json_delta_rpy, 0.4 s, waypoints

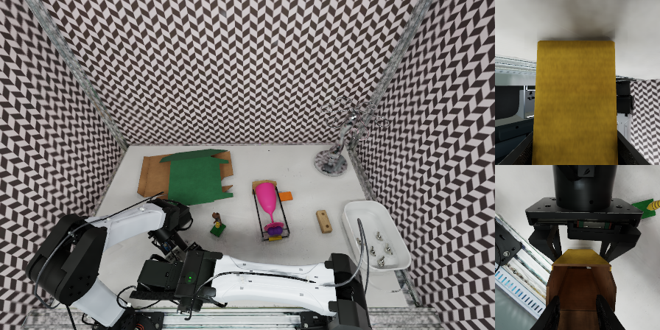R 93 86 166, 27 21 -94, 72 -69 5, 37. L 116 100 87, -60 -62 -51, 70 -72 4, 64. Camera -42 -53 797, 64 0 -77, 0 -100 -1

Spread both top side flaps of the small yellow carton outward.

{"right": {"position": {"x": 8.8, "y": 4.8, "z": 1.2}, "rotation": {"roll": 1.8, "pitch": -1.5, "yaw": -1.8}, "grip": 0.43}, "left": {"position": {"x": -0.1, "y": 0.1, "z": 0.0}, "rotation": {"roll": 0.0, "pitch": 0.0, "yaw": -0.1}, "grip": 0.64}}
